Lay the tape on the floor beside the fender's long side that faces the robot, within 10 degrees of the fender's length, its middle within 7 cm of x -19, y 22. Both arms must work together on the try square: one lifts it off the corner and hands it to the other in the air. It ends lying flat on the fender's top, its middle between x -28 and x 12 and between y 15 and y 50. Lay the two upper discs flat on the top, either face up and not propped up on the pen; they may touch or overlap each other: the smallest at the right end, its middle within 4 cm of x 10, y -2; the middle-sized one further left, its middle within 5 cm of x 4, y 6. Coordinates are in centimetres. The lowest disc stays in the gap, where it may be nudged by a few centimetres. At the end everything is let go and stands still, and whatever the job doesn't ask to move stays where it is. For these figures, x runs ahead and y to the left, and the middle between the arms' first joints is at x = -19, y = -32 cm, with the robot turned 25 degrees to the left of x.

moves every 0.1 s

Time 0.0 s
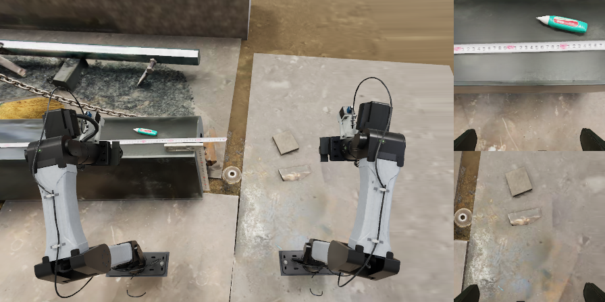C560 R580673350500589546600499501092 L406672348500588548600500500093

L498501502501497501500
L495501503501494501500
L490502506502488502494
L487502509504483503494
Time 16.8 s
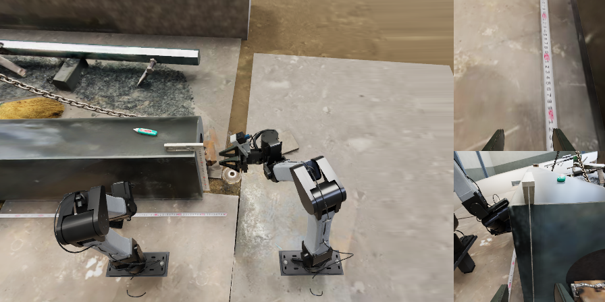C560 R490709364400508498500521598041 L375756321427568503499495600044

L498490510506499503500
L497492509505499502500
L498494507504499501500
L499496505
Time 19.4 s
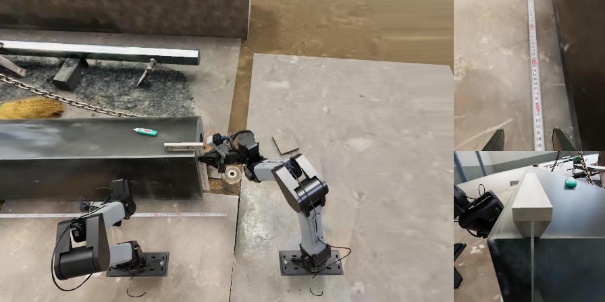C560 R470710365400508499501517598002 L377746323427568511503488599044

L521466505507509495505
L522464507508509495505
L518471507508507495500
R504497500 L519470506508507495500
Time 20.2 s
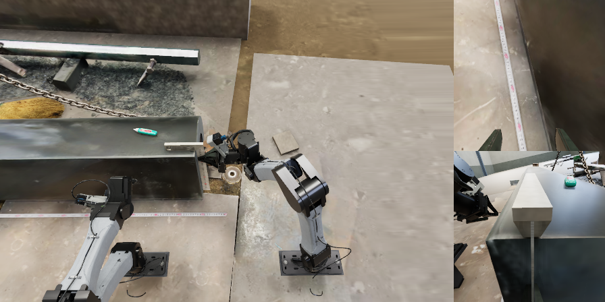C560 R470710365400508499500519598002 L390722325437570534521474594050

R518476502 L519472501505507494506
R521470502 L523464503507508493500
R518470500504500502499 L518472504507506494500
R516464491504502504499 L519475504506505494500
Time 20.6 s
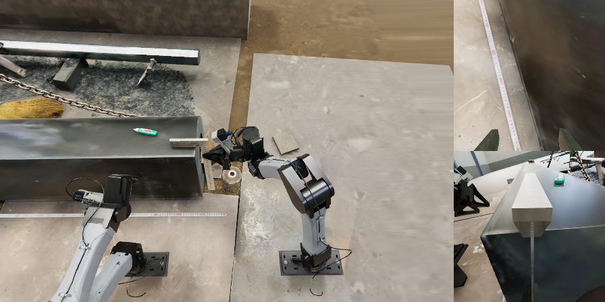C560 R475709367401511501503524597002 L395712325443570543528468590054

R516460483502503506499 L523474502505506494500
R518458479500505507499 L526466504507508494500
R515465485499505505499 L519475504506505495500
R514470483496507505499 L520476504506504495506
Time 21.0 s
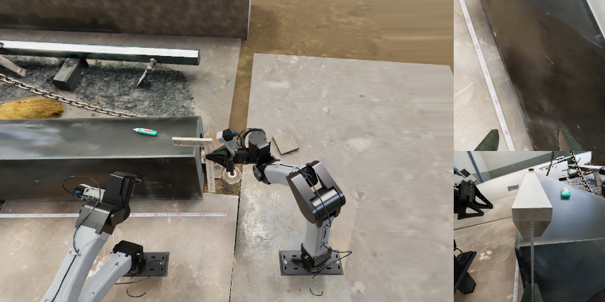C560 R479701362400507504505526596002 L403702327452570553535460585055

R513473479495509506499 L523476503504505495506
R513472474494511508499 L527469506506505494500
R509474480496508507499 L518479504505502496500
R507475481495508506499 L519480505505502497500
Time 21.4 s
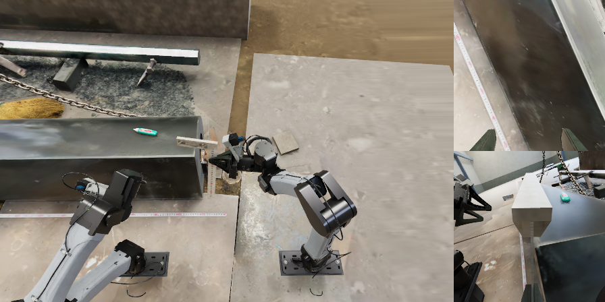C560 R482697356401503512512533594002 L412693328461569560540454579059

R507477480494510507499 L523479505504503497500
R508475475493511508499 L529474509506504496500
R506475482496509507499 L520481507505501497500
R502478488496510507499 L520483507505501497505
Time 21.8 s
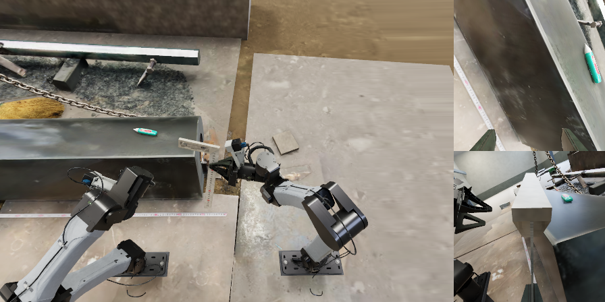C560 R482694350402500520518542589002 L421686331468568566544449574060

R497481491495512507499 L525482508505502498505
R494482487494512508499 L531478510506504497500
R498481491496511507499 L522485508504502498500
R496481496496512508499 L522486508504502498500
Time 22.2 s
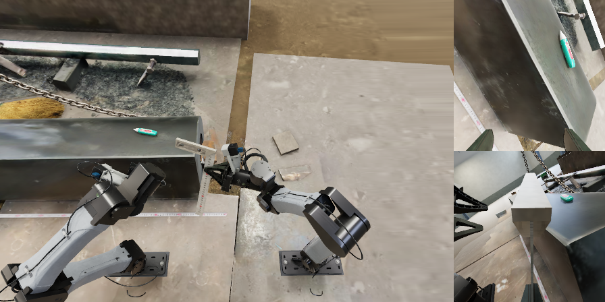C560 R478693346404499528523550583002 L430680334475566571546444569063

R492482498496513508499 L528485509504503499500
R486484497494513509499 L534482511505505498500
R491486500496512507499 L524487509504503499500
R490487503495512507499 L525487510505503498505
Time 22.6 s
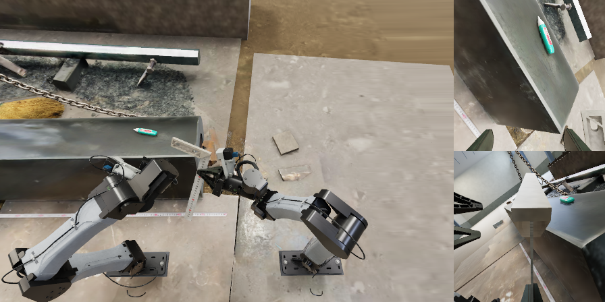C560 R474692344406497535527557578002 L440676337480564574549441564063

R488485504495513508499 L530484511505504497505
R483483503495513509499 L534483512505505497500
R488479504497511509499 L525489510504503499500
R492478506498511509499 L521490508504503500500
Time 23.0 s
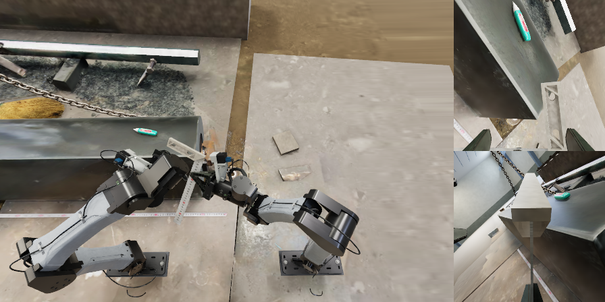C560 R468694343411498545533564569002 L450671341488561579550435558067

R493477506499510508499 L520491507503503500500
R492478504499509508499 L520491507503503500500
R494479503500507507499 L517493507502503501500
R496481503500506506499 L514494506502502502500
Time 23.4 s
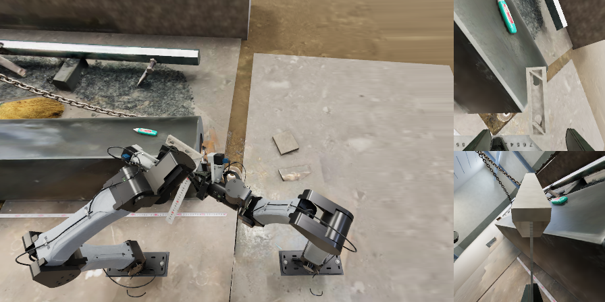C560 R465694343414497551536568564002 L456668343492559581550432554067

R498481503501505506499 L509496504502502502500
R497481502501504506499 L508497503502502502500
R497481501501504505499 L508497503501502502500
R496480500502503505499 L509497503501502502500
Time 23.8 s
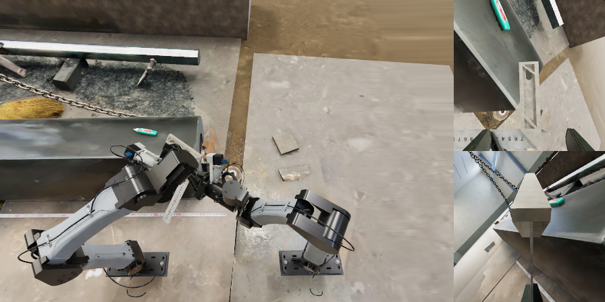C560 R463694343416497554537570561002 L458666344493558581550431553067

R496480500502503505499 L510497504501502502500
R496481500501503505499 L510498504501502502500
R498482500502503505499 L508498503501502503500
R499482500502502504499 L505500502501502503500
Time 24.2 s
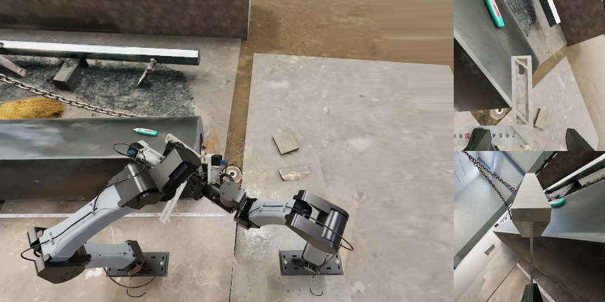C560 R462693343417497556538571560002 L460666345495557582550430552067

R500482501503502504499 L503500501501501503500
R500481500503501504499 L502501501501501503500
R500481500503501504499 L502501501500501503500
R500481499503500504499 L502501501
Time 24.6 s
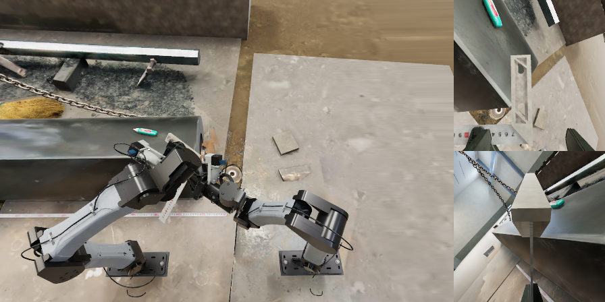C560 R462693343418496557538571559002 L461665345495557582551430551067

R500483499503500504499 L502501501
R501486499503500503499
R501488499502500503499
R501490499
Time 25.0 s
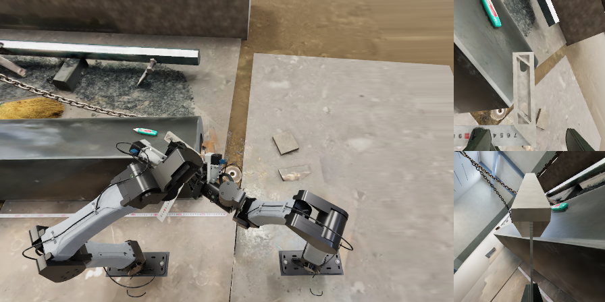C560 R462691344418495557537571560002 L461666345494556582552431551067

R502491499
R502492499
R501494499
hold
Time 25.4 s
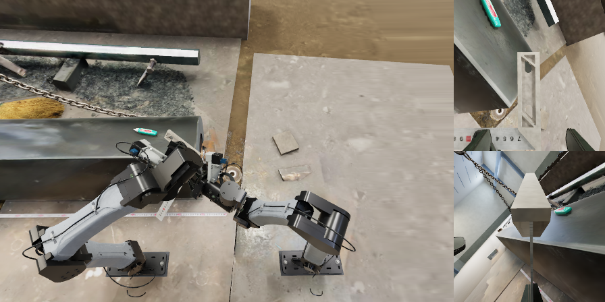C560 R462689343418492557535571561002 L461665345494556582552431551067

hold
hold
L500505506
L501509512
L502516518
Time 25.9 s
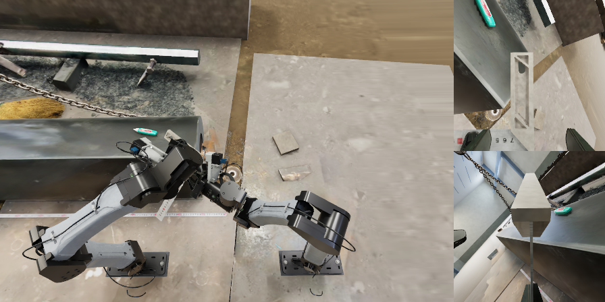C560 R462689343418492557535571561002 L462664347495554584550429549067

L500525520497500503500
L501527517496501504500
L501526514496502503500
L501523512496502503500
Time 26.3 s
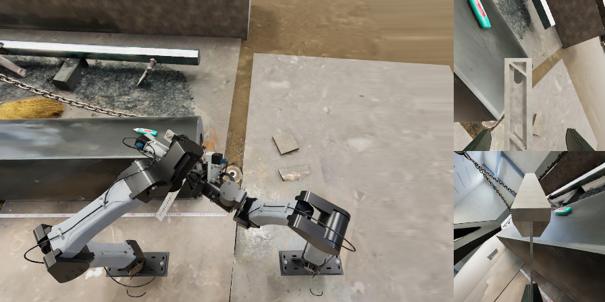C560 R462689343418492557535571561002 L462669353494554584551429549067

L500521510496502502500
L501519508496502502500
L500519507496501502500
L500518507496501501500
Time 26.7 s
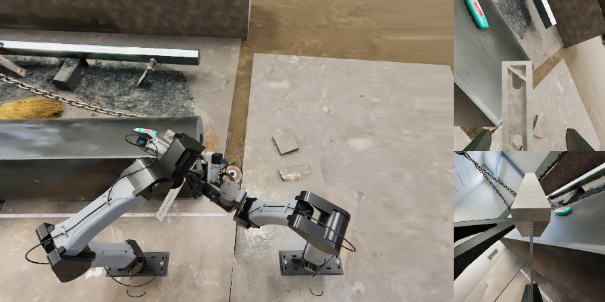C560 R462689343418492557535571561002 L462670356494554584552430549067

L500519508496501501500
L499518507496501501500
L500517504496501501500
L500515502497501501500
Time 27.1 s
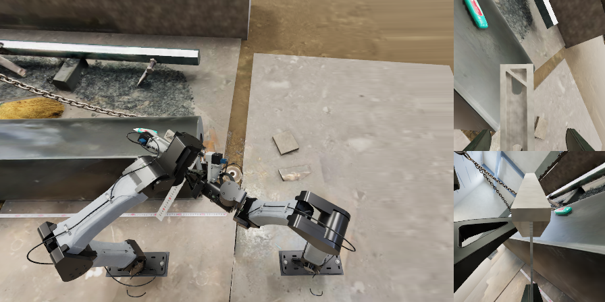C560 R462689343418492557535571561002 L462672358494555583552431550067

L500514501
L500513501497501500500
L499512501
L499509501
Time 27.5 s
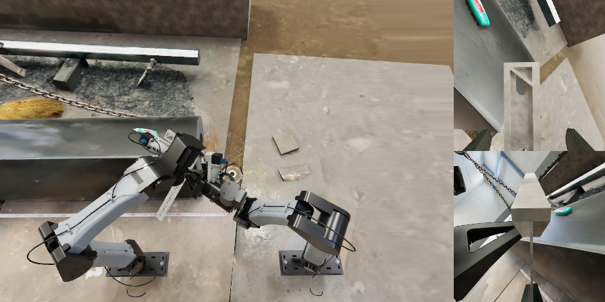C560 R462689343418492557535571561002 L462674358494556582553432551067

L500506500
L500502500
L500500500500500500460
L499499500500500500460
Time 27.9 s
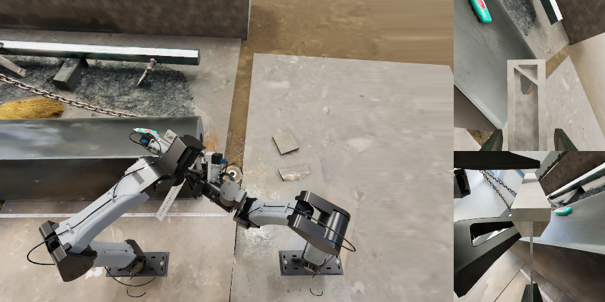C560 R462689343418492557535571561002 L462676358494557582553432551039

L499499500501500500460
L499498500501500500470
L499499500501500500470
L499499499500499500470
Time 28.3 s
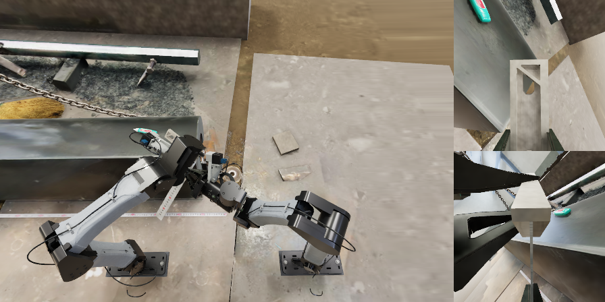C560 R462689344419492557536571560002 L463676358495557582553432551031

hold
L499498500
L499498500
L499498500
hold
L499498500
L500498500
L500498500
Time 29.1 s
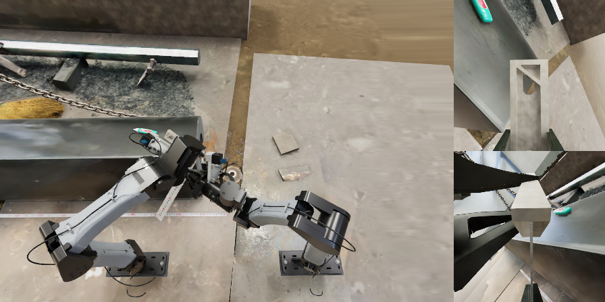C560 R462689343418493557536571560002 L462676358494558582553432552031

L500497500
L500497500
L501497501
L501497501
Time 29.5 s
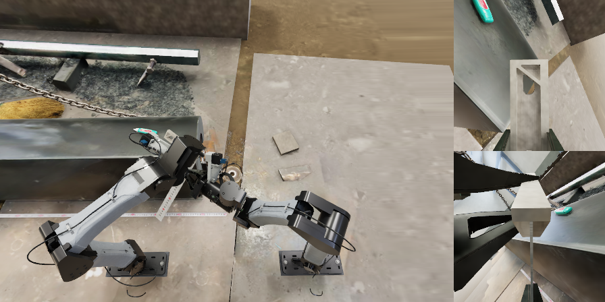C560 R462689343418492557535571560002 L462676358494558581553432552031

L501498501
R501501501501501499539 L501498501
R501501501501501499539 L500498501
R501503501500500499523 L500498501
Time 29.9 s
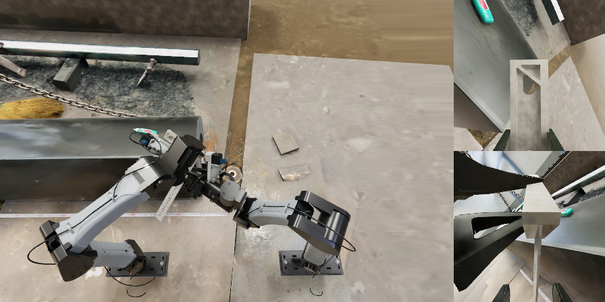C560 R462688343418492557535570562039 L462676358493558581553433552031

R501503501 L500498501
R501503501 L501498501
R501503501
R500503500
R500503500
R500502500
R500502500
R508503494
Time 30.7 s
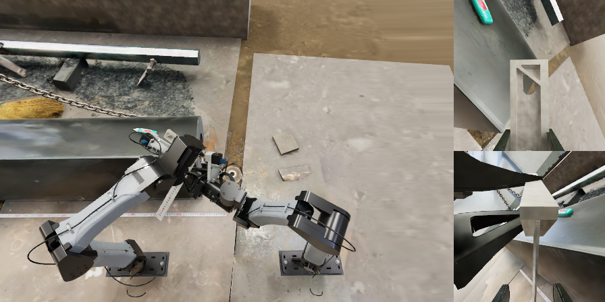C560 R462688343418492557535570562040 L462675358494557582552432552031

R515504489
R528510486500499497500
R536516487501497494500
R529517489501496493500
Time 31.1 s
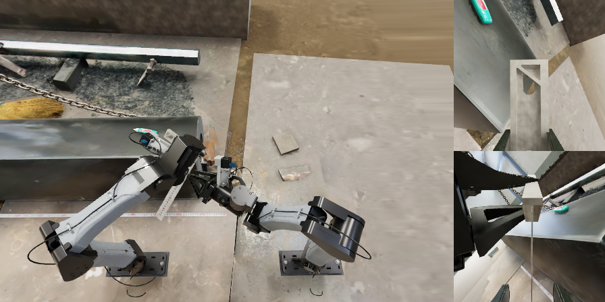C560 R469688339417492556535570562040 L462675358494557582552432552031

R527522502503494489510 L495500500499503502490
R526530511505490483510 L490499500498504503490
R521529510505491484505 L490499500497504503490
R519527506506487484507 L484498498495508505490
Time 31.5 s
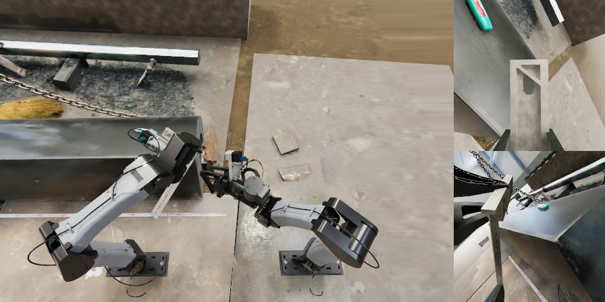C560 R479694345414501552541564566051 L460676360493558581556435552031

R521529505507485482507 L477496497493512506490
R519526504506487485500 L479495496493511505490
R519525503507485485507 L477494495492515507490
R521528504508484483507 L476495496490518508490
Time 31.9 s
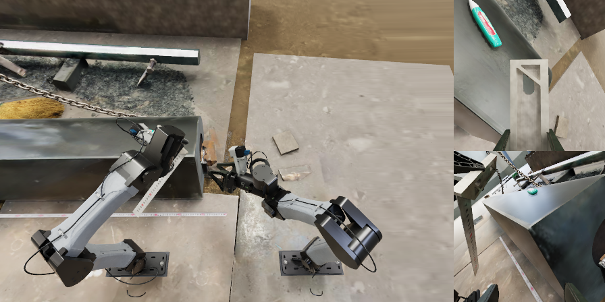C560 R487701350411514543543554572060 L451675361493564577564444552031

R518523505507486486500 L480495495492516507490
R517517506510485487507 L481493494492518507490
R518518510510483485507 L479493494491520508490
R515516510509486487500 L482494495492517506490
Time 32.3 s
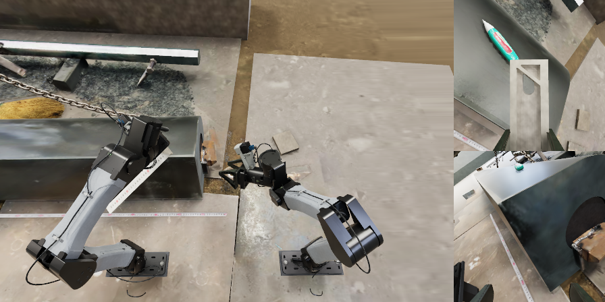C560 R494708354410525535543546577068 L442674361495570571574455550031

R516517511511485487507 L483493495492519506490
R518520513511484486507 L481495495490521507490
R517518513510487488500 L484497497492518506490
R515519515513485488506 L486499500492519507490
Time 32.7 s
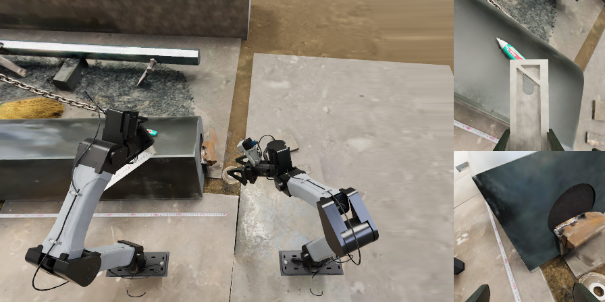C560 R502714359411539526540536585075 L431671361498576565584466542031

R515524517513484487506 L484502499489520508490
R513522517512487489500 L486501499491518507490
R509526518513487489505 L486500501492518506490
R506530520514486488505 L483501502491519506490
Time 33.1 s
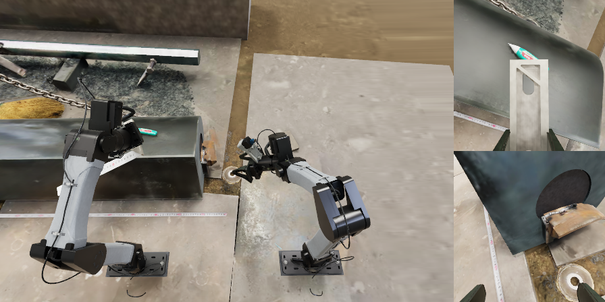C560 R506721364415548519534524591082 L423671361498582557592479534031

R506533522512488489500 L481502503492517506490
R503537522512489489500 L481506508493517506490
R499540523512491489500 L480509511493517505490
R497544525512492488500 L476512514492517505490
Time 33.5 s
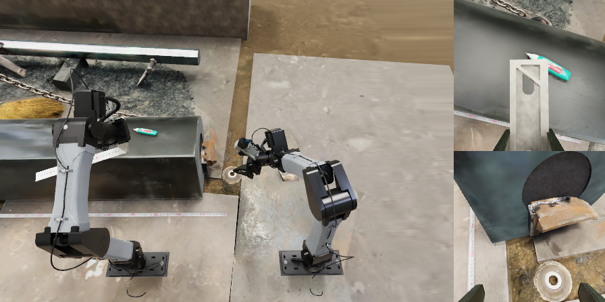C560 R506731372418555516526510596083 L413672365496586551596490525031

R498537517509494491500 L485511509493514503490
R496536518509494491500 L486512512495513502490
R491537519509494492500 L485513515496512501490
R488544522509493491500 L479516519496511501490
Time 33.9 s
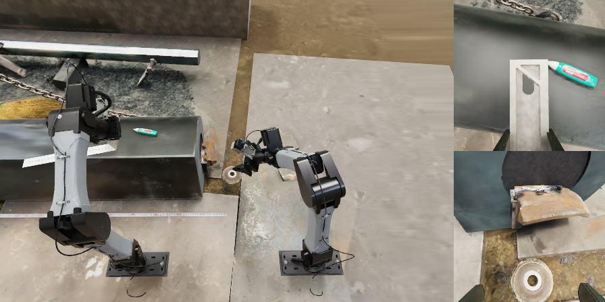C560 R504740379421559518521498598083 L404676370495589545599498516031

R491539513506495492500 L486514516497510500490
R492539509504495492500 L487514518497510500490
R491540509504495492500 L484512520498509500490
R489546510503495492500 L479515524498509500490
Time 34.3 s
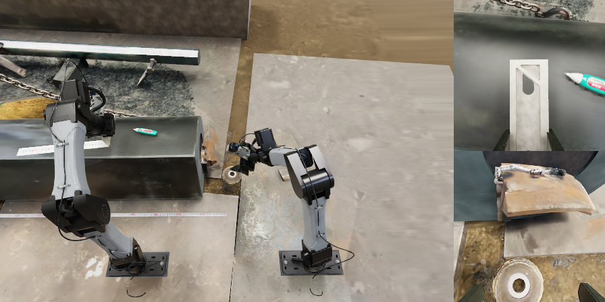C560 R502748383424562518517492598083 L397681375494591542599502510031

R493539504501496493500 L486514517498507499490
R495539497498497494500 L489518516497507498490
R496540493496498495500 L490521517497507497490
R496538491495498496500 L491519516497506497490
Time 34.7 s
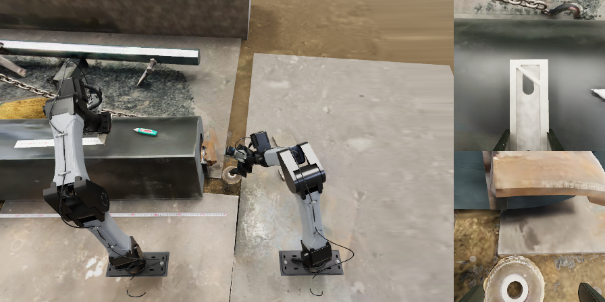C560 R500759383427567516514492599083 L389688382493593537600505505031

R497538488494499496500 L496526513495504496490
R497534489494499496500 L501528510494503494490
R497527491495499497500 L503525508494502494490
R498521493496499498500 L503523506495502494490
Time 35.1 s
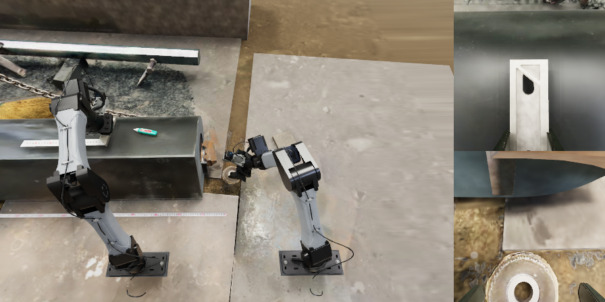C560 R499765381429569513513495599083 L387697385495595530600504502031

R498516495497499498500 L504517504496501494490
R498514495497499498500 L505513502497501494490
R499514495497499498500 L505508501499500494490
R500516493497499498500 L505506499499500495490
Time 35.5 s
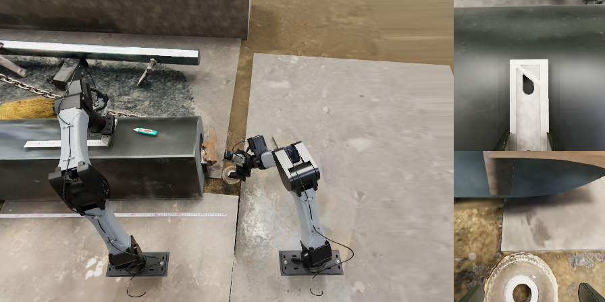C560 R499766382429569513513495599083 L387700386496596528600504502031

R500514493497500498500 L505506499499500495530
R500508496 L505506499499500495530
R500503498 L505506499499500495524
L506506498499500494500
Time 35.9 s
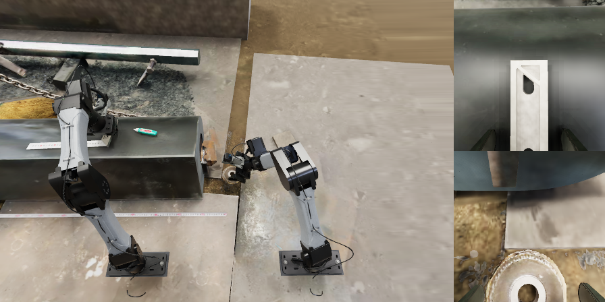C560 R499768380430570512513496599083 L387700387496596528600503502059

L505506498499500495500
L505506498498500496500
L504506498498500497500
L503506498498500498500
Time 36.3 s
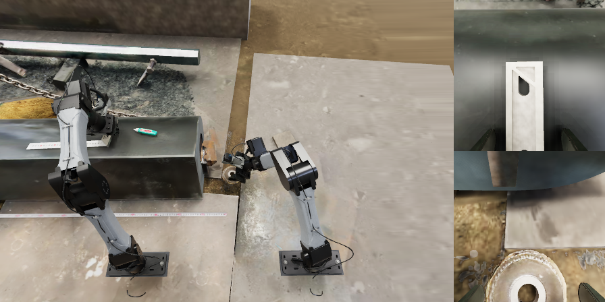C560 R499769380430570512513496599083 L388700387500596529600500501059

L502506497
L501496495500500500500
L502486493503500501500
L502472489506500502500
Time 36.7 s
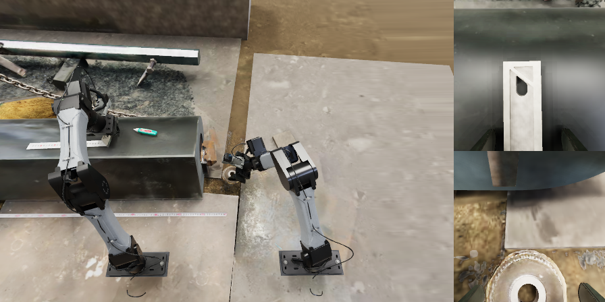C560 R499769380430570512513496599083 L388700387501596529600499501059

L503458485510500503500
L502458488510500503500
L502453481511500503509
L503454474510500502509
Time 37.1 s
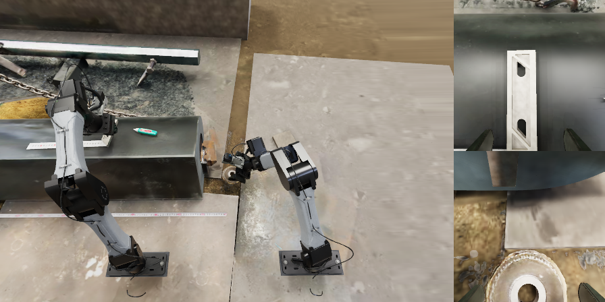C560 R499769380430570512513497599083 L389692383499594534600500501065

L503455470510500502500
L503456466510500502513
L503460462508501501513
L503465460506502500506
